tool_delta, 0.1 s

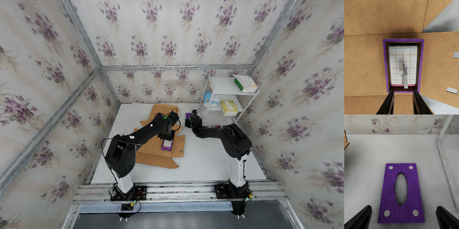R 176 747 561, -1 53 85, 100 0 1, 92. L -30 683 355, 3 99 14, 98 -1 -21, 26. Camera 788, 0 77 64, 100 -1 0

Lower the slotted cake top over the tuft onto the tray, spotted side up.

R491496516502500499501 L500500500500500500501
